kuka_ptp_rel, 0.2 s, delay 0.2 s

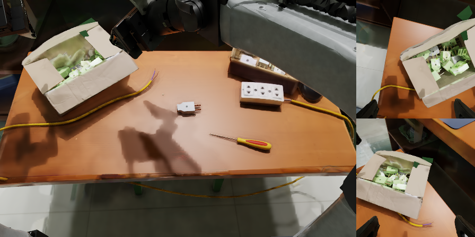R joints 30 103 86 -22 -19 -17, 417 74 216, 47 65 -60, 82 -57 3, 93. L joints 12 102 102 -70 2 -2, 394 308 211, 35 3 -94, 22 -97 5, 92. Camera 28 3 564, 46 -3 -89, -4 -100 1

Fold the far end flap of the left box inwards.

R: PTP_REL {A1 -0.08, A2 -0.07, A3 0.04, A4 -0.12, A5 -0.06, A6 -0.05}
R: GRIP(93.0)
L: PTP_REL {A1 0.01, A2 -0.20, A3 0.00, A4 -0.23, A5 0.08, A6 0.03}
L: GRIP(92.6)
